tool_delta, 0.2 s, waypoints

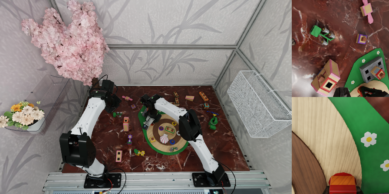R 51 858 486, -1 100 -2, -85 0 53, 26. L -182 692 505, 12 90 43, 69 -39 61, 0. Camera 882, 0 77 64, 100 0 0

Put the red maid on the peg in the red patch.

R500500500500500500474
